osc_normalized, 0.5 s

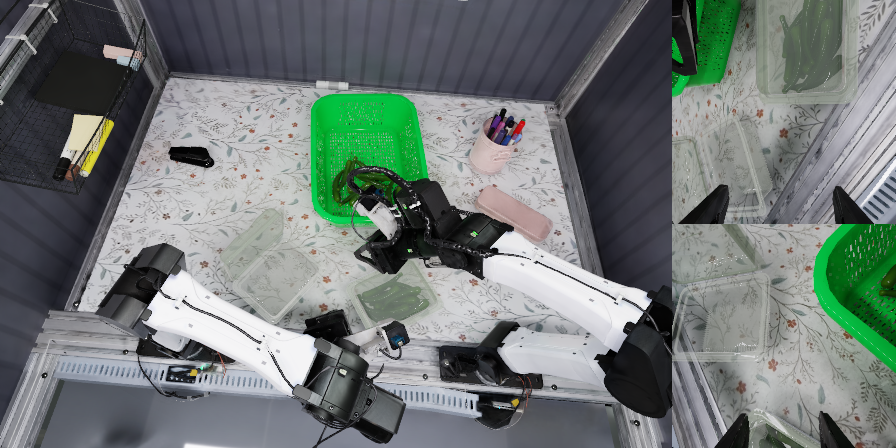R 180 -37 142, 20 65 -74, 79 -55 -27, 42. L 9 1 155, 61 -10 -79, -74 -42 -52, 65. Camera -158 12 854, 48 2 -88, 8 -100 2

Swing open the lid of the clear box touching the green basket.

[0.003, -0.556, 0.047, -0.077, 0.154, -0.148, 0.09, -0.004, -0.162, -0.087, 0.001, -0.007, 0.001, -0.44]
